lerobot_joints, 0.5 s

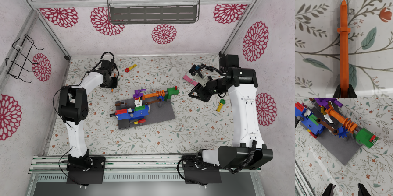R joints -5 85 94 -86 -34 -50, 284 -234 289, 24 54 -80, 78 -60 -17, 28. L joints -11 129 95 -38 -2 -7, 487 210 20, 30 -3 -95, -7 -100 1, 8. Camera -42 -35 905, 44 1 -90, -1 -100 -2
{"right_j1.pos": -5.2, "right_j2.pos": 85.4, "right_j3.pos": 94.1, "right_j4.pos": -85.7, "right_j5.pos": -34.2, "right_j6.pos": -49.7, "right_grip.pos": 30, "left_j1.pos": -11.0, "left_j2.pos": 129.5, "left_j3.pos": 94.9, "left_j4.pos": -38.1, "left_j5.pos": -1.7, "left_j6.pos": -7.2, "left_grip.pos": 9}

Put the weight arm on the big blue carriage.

{"right_j1.pos": -1.6, "right_j2.pos": 91.3, "right_j3.pos": 98.0, "right_j4.pos": -87.3, "right_j5.pos": -45.9, "right_j6.pos": -68.7, "right_grip.pos": 31, "left_j1.pos": -11.1, "left_j2.pos": 125.3, "left_j3.pos": 102.3, "left_j4.pos": -52.5, "left_j5.pos": -0.7, "left_j6.pos": -5.6, "left_grip.pos": 0}
